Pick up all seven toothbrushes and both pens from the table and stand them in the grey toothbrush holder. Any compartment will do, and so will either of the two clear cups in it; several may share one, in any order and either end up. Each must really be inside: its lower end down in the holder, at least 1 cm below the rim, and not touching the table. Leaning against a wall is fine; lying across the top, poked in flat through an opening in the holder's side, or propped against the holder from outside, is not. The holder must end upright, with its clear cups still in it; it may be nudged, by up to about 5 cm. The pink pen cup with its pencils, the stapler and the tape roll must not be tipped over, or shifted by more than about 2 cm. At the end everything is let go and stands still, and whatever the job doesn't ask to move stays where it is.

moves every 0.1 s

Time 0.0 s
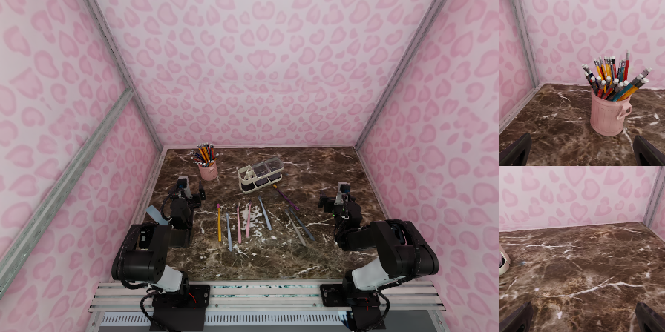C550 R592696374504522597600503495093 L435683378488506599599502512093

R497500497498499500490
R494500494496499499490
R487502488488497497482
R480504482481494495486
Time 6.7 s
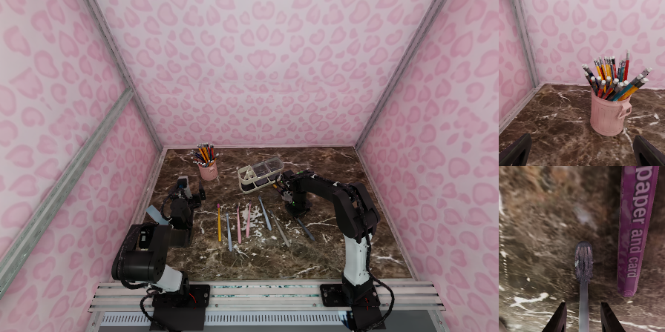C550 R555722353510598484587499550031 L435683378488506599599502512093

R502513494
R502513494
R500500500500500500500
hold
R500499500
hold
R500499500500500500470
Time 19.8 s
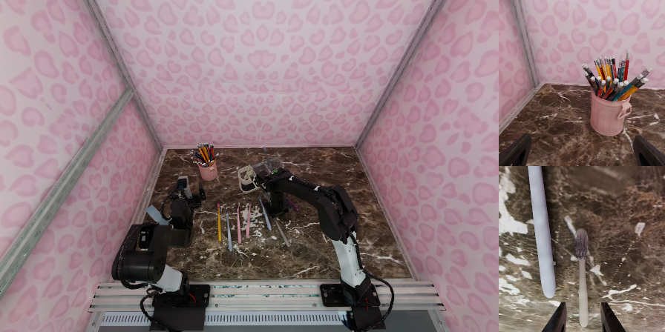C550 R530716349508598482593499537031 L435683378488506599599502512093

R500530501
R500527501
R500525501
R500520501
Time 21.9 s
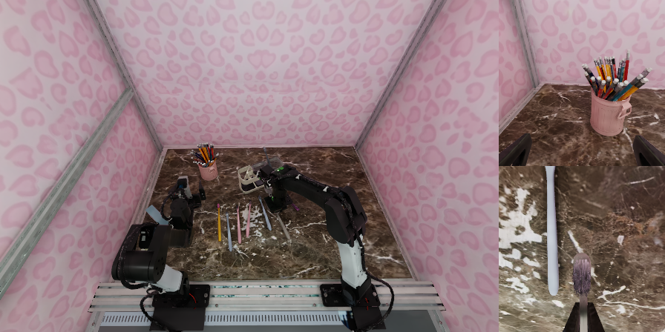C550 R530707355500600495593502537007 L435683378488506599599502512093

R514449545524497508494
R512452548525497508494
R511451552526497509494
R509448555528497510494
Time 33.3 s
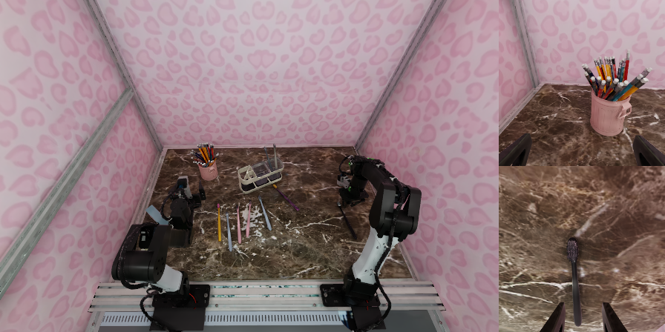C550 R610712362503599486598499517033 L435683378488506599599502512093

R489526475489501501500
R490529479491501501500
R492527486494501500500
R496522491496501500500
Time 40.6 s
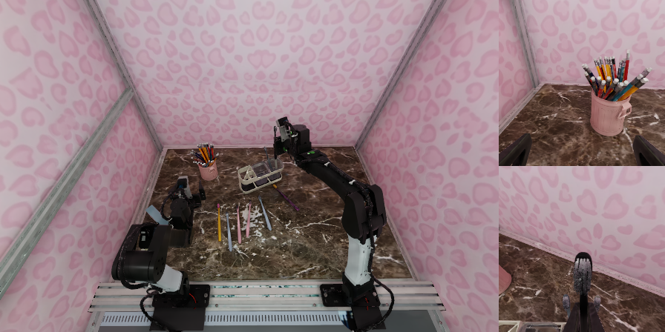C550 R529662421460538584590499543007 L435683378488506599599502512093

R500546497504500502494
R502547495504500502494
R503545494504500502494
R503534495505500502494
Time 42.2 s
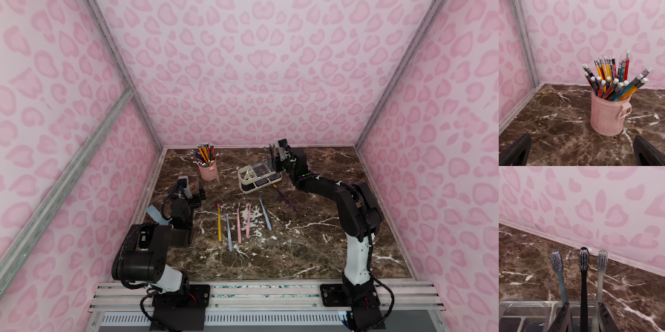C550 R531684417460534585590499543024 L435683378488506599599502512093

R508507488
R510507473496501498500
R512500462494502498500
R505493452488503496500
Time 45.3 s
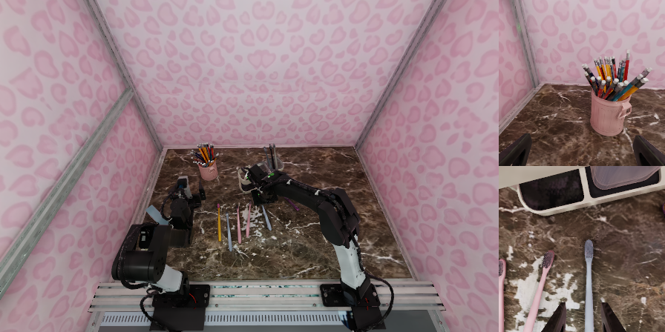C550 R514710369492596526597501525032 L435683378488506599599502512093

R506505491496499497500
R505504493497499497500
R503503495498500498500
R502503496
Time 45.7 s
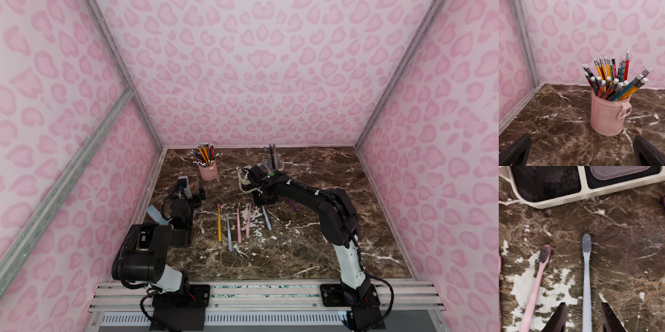C550 R515710368494597525597500525032 L435683378488506599599502512093

R502503497
R502503498
R502502498
R502503497
R502503498
R503508499
R504513500
R505525500498499498500
R506534502
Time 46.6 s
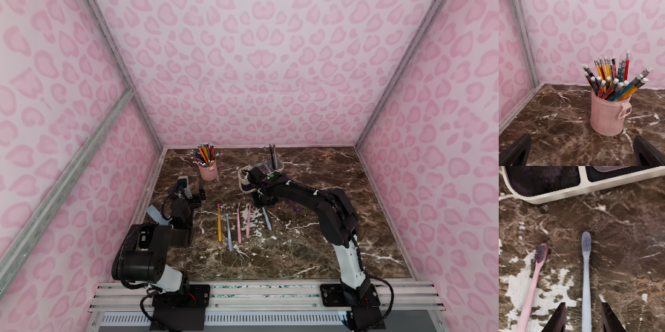C550 R515714367495597523597499526032 L435683378488506599599502512093

R505535503
R504531504
R502523506
R501519507
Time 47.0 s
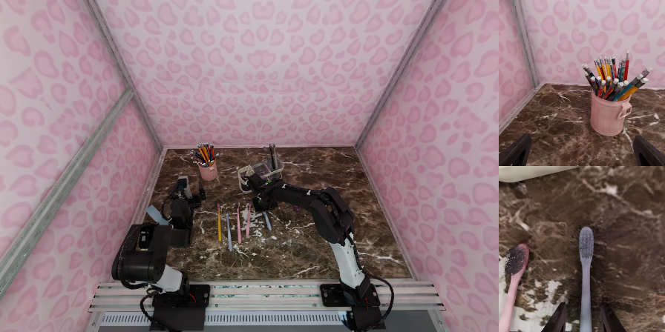C550 R516722366496597522596498526032 L435683378488506599599502512093

R502516506
R504518504
R505518502
R506517501
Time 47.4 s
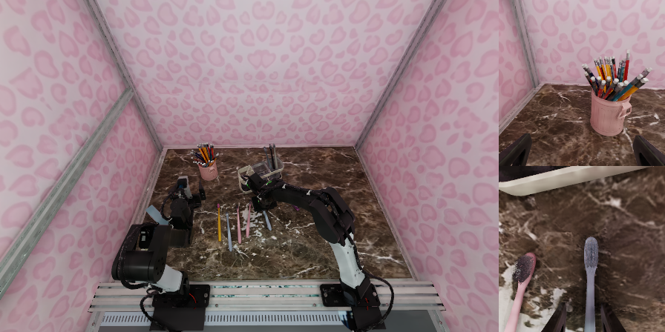C550 R515722368493597524596500527032 L435683378488506599599502512093

R507517500498500498468
R507517500498500498468
R508518499498500497488
R509517498497500497494
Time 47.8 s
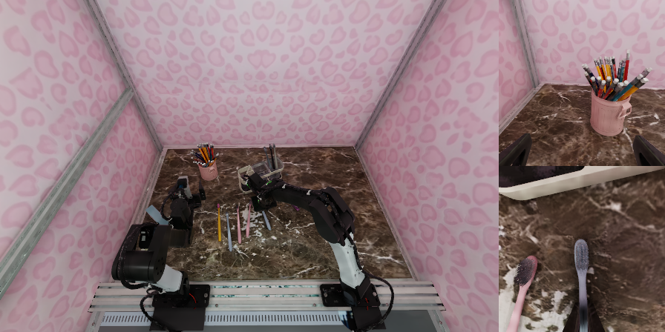C550 R514722368493597525596500526007 L435683378488506599599502512093

R509518498497500497494
R509517498497500497494
R508511497497500497494
R508503496498500497494
R508485496501500499494
R508466497504499500494
R510448500511498503494
R509432504518497506494
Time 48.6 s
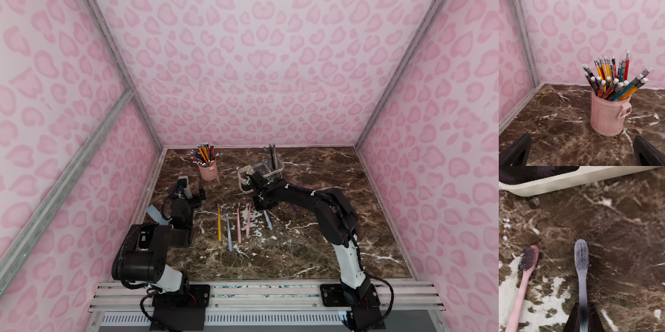C550 R516716367492596527596500527007 L435683378488506599599502512093

R509427509524497508494
R507429515526496509494
R508436518527496509494
R510439521527496508494
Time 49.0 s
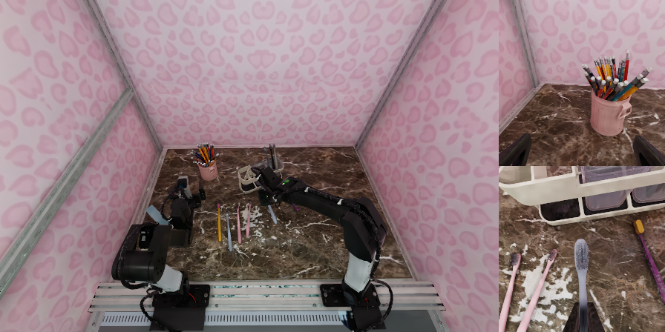C550 R519697368483587546595503532007 L435683378488506599599502512093

R514440525528497509494
R516438529529497509494
R521438533530497510494
R522438535530497510494
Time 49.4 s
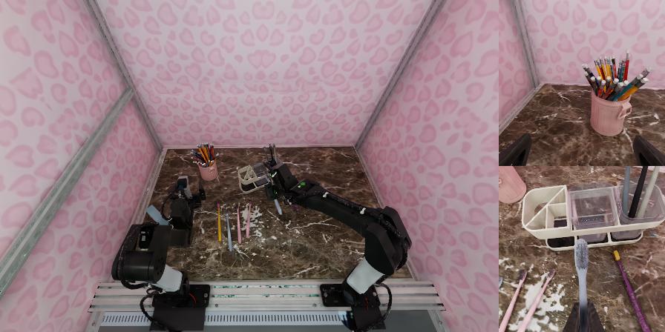C550 R524684374475573563593502535007 L435683378488506599599502512093

R522439536530496511494
R521439536530495511494
R520440536530495511494
R519440536531494512494
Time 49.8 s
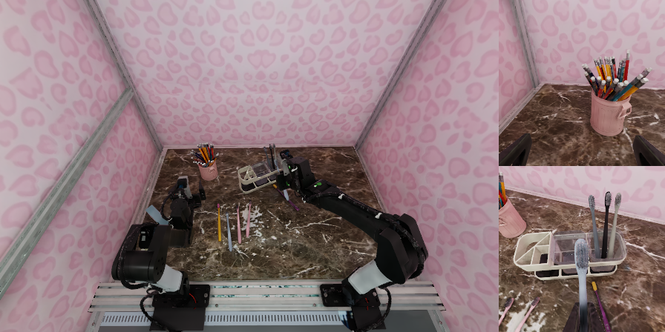C550 R533673384469556577593501537007 L435683378488506599599502512093

R515438533530494511494
R513436530529493511494
R506439522525494509494
R502446515520495507494
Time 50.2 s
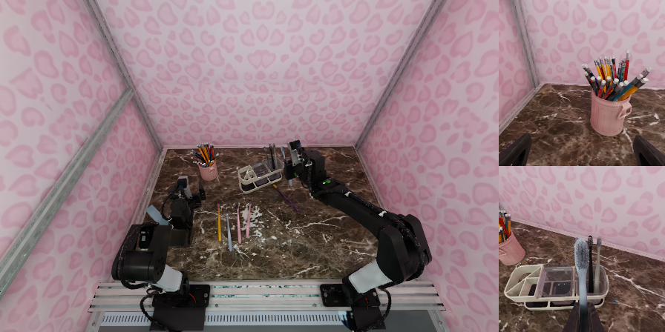C550 R538663393463538584592501540007 L435683378488506599599502512093

R499457508515496505494
R499464505512497504494
R500468504510499504494
R501471504509499503494
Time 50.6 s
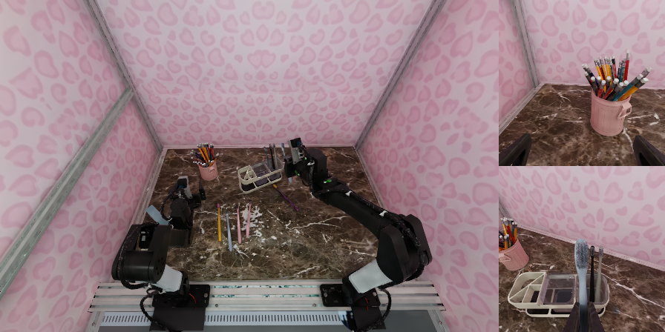C550 R537660393460535585590501543007 L435683378488506599599502512093

R502472504509500503494
R502472504509500503494
R502473503509500503494
R502474504509500503494
R503474504509500503494
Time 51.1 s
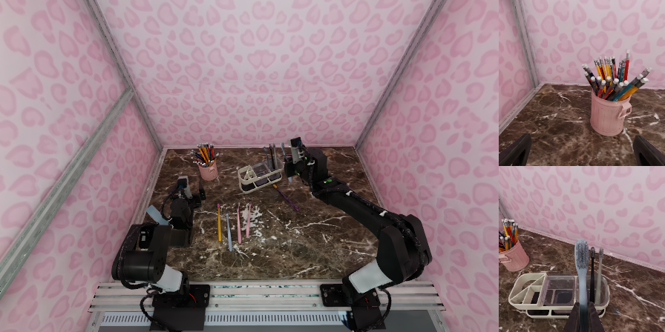C550 R537660394459534585590501543007 L435683378488506599599502512093

R503474503509500503494
R502475503508500503494
R502475503508500503494
R503475503508500503494
R503476503508500503494
R502475503508500503494
R502476503508500503494
R503476503508500503494
R503475503508500503494
R503476503508500503494
R503475503508500503494
R503475503508500503494
R503476503508501503494
R503476503508501503494
R503475503508501503494
R504476503508501503494
R501476508511501504494
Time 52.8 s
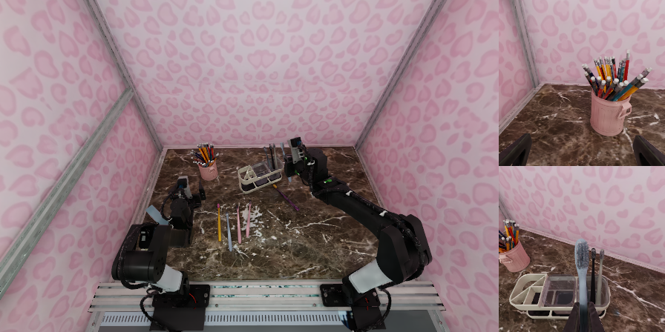C550 R537659394459533585590501543007 L435683378488506599599502512093

R499476513514501505494
R494474525523501508494
R490476536530501510494
R487476542534501512494
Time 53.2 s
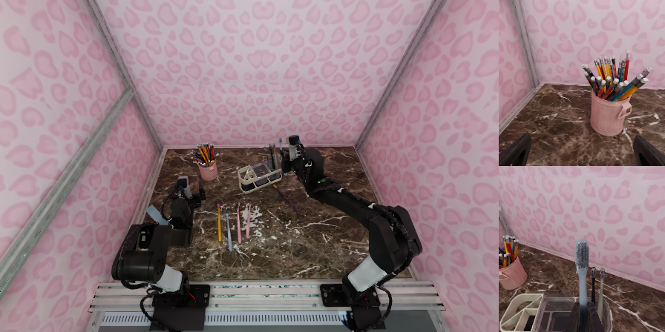C550 R533659401457519589590499543007 L435683378488506599599502512093

R486469544537501513494
R487458542533501512494
R487446541530501511494
R493452530524501509494
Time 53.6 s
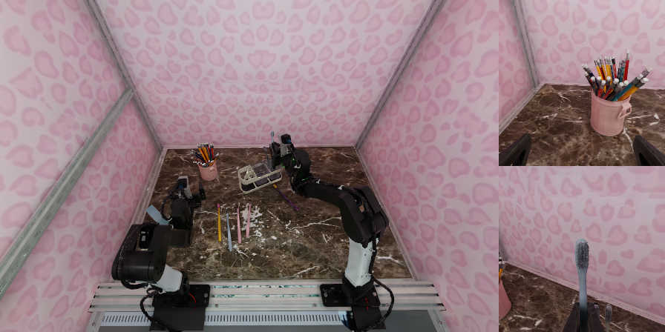C550 R526660416457497590590497543007 L435683378488506599599502512093

R497471522518501506494
R504506509511501503494
R507529503508501502494
R511538496507501502494
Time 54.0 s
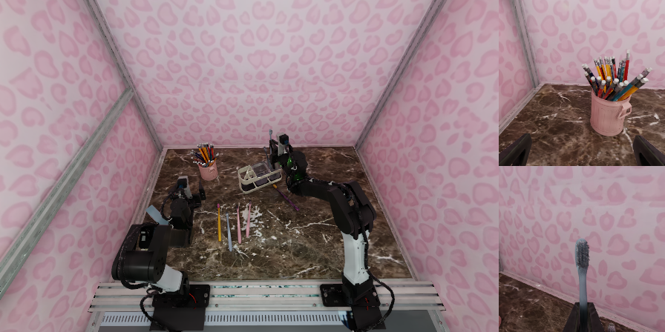C550 R525665419457491590590497543007 L435683378488506599599502512093

R513540492507501502494
R513528491508500502494
R512515491509500503494
R510501493510500503494
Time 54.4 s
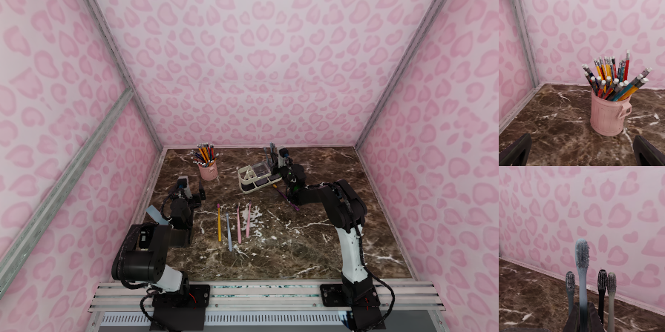C550 R527681417457492590590497543007 L435683378488506599599502512093

R509495494509501503494
R508492496508501503494
R508491497506501502494
R507491499505501502519
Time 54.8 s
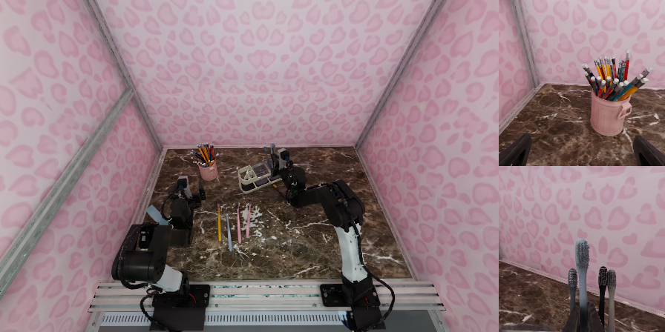C550 R527681416457488589590496543009 L435683378488506599599502512093

R507492499505501501519
R507493499504501501515
R507493499504501501500
R507494499504501501500
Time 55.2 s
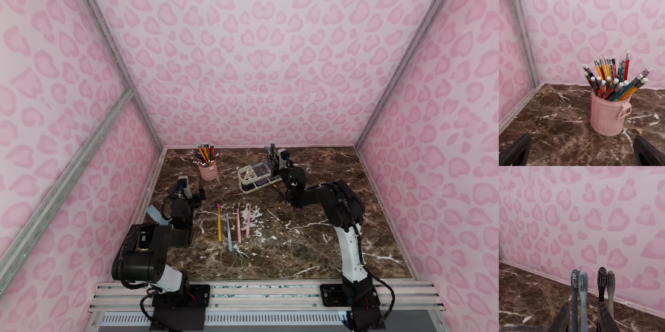C550 R527681416457487589590496543025 L435683378488506599599502512093

R507494499504501501500
R509493494504501501500
R512493489503501501500
R517491478499501498500
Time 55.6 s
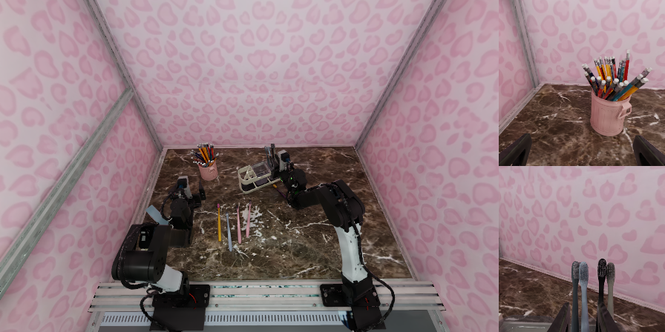C550 R528684414457491590590496543025 L435683378488506599599502512093

R522482469496500496500
R524472464490500492500
R523470465485499489500
R521484467478498485500
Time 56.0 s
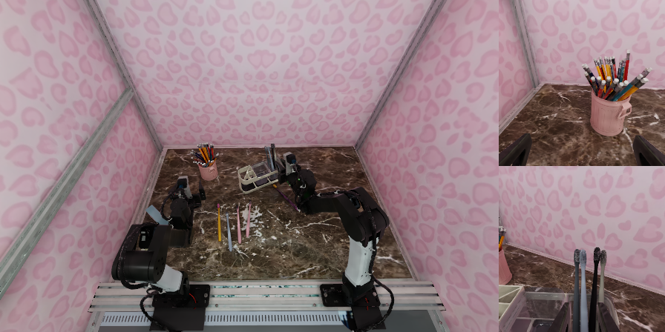C550 R534677403456505590590495544025 L435683378488506599599502512093

R520505467471497481500
R519526466465497478505
R519535464462497477505
R518533465462497477500
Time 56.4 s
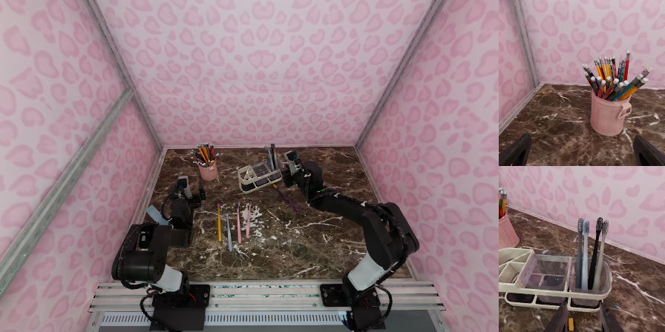C550 R538680394458540582587493548029 L435683378488506599599502512093

R520529463463497478500
R520529462464497478500
R521530461464497478500
R520533464465497478500
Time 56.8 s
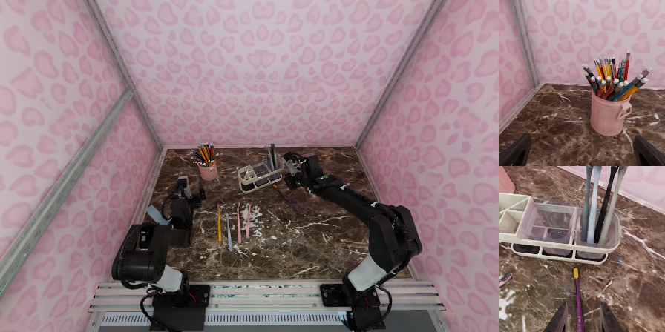C550 R542686386466572561584494554029 L435683378488506599599502512093

R520539467464497478500
R519546468463497477505
R517546468463497477505
R515543472465496477500
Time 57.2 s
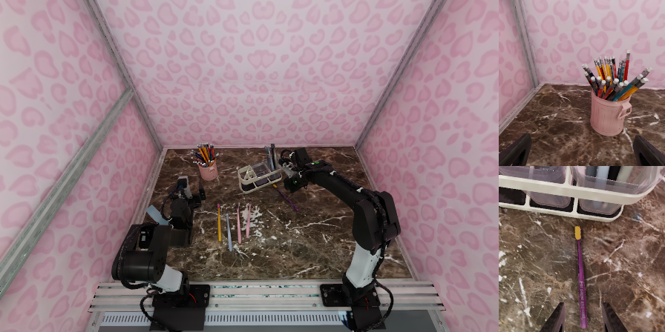C550 R545699381482593531582497557034 L435683378488506599599502512093

R513541474465496478500
R512534476471496482500
R512527478477497485500
R512513480485497490500
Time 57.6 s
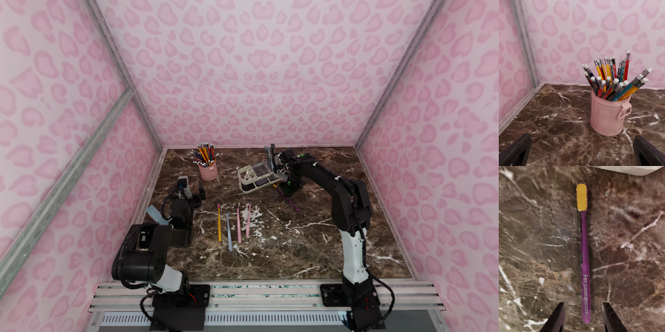C550 R546711377497600504580500559034 L435683378488506599599502512093

R508503487492498494500
R506498491496498497500
R504497494498498498500
R503497496
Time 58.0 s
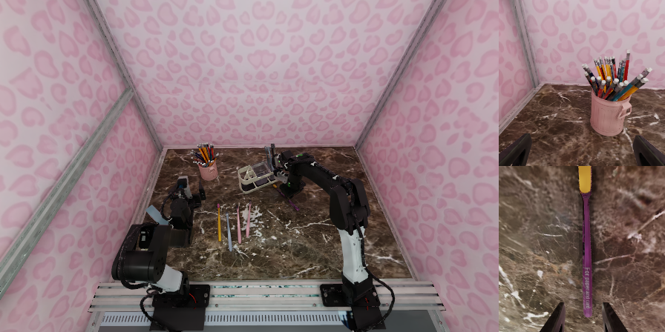C550 R547712375499600500580501560034 L435683378488506599599502512093

R503497497
R503497497
R502497497
R502497497
R502497498
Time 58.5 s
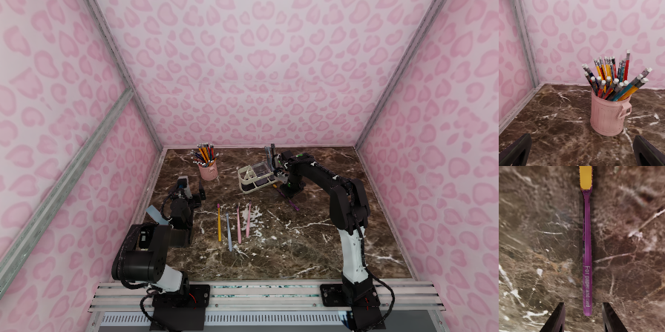C550 R547712375500600499580501560034 L435683378488506599599502512093

R502497499
R501497499
R501497499
R501497499
R501497499
R501497499
R501497499
R501497499
R501497499
R501497499
R501497500
R500497500
R500497500
R500497500
R501498499
R501498499
R501503500
R502508501
R503518503500498499500
R505528504
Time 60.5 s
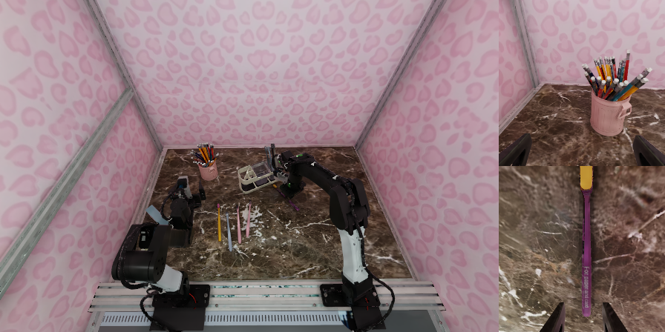C550 R547713375500600499579500562034 L435683378488506599599502512093

R505533503
R505534502
R504529503
R503525504
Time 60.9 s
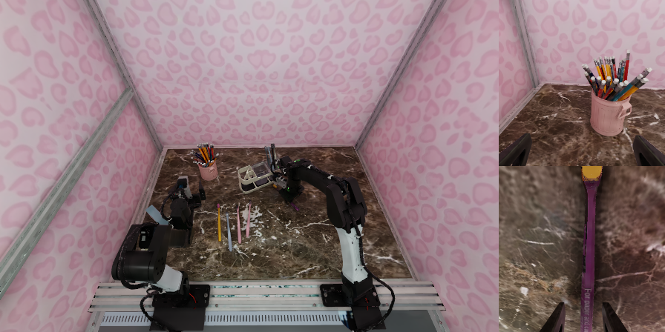C550 R548721374501600498578500563034 L435683378488506599599502512093

R503520504
R504518503
R504513502
R505513501
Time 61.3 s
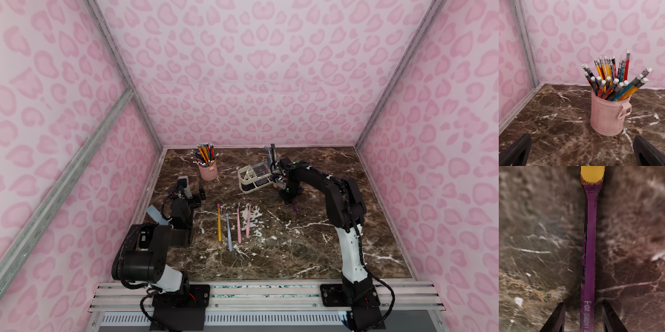C550 R547723375501600499578500563034 L435683378488506599599502512093

R505513500499500500466
R505513500499500500466
R505513500499501499487
R505513499499501499491
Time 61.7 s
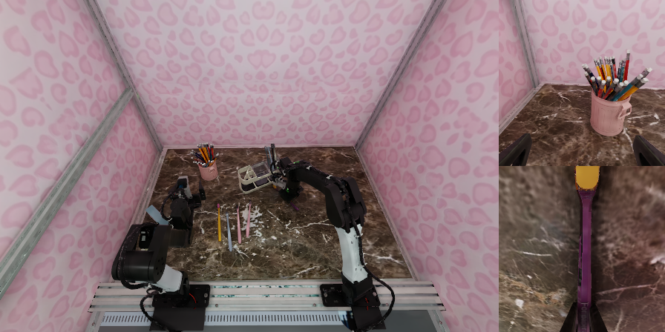C550 R547723375500600500577500564010 L435683378488506599599502512093

R505513499499501499491
R506513499499501499491
R506509498
R507506497
R510500493
R513493488
R521492477
